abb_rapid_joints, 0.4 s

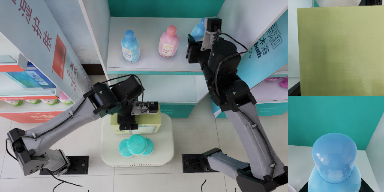R joints 21 73 84 -26 16 3, 393 -214 416, 96 9 -27, 9 -100 2, 60. L joints -55 95 94 -70 13 32, 178 -2 218, -1 -38 -93, -100 0 1, 91. Camera -11 -11 955, 34 -3 -94, -1 -100 3
T_ROB_R: MoveAbsJ [21.4,73.1,83.8,-25.9,15.8,2.7], vmax, fine, tool0;
T_ROB_R: g_MoveTo 59.6;
T_ROB_L: MoveAbsJ [-55.3,94.7,94.1,-70.2,13.4,32.3], vmax, fine, tool0;
T_ROB_L: g_MoveTo 91.4;

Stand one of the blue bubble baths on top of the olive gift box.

T_ROB_R: MoveAbsJ [21.3,75.1,92.7,-31.6,15.7,2.8], vmax, fine, tool0;
T_ROB_R: g_MoveTo 32.8;
T_ROB_L: g_MoveTo 91.6;
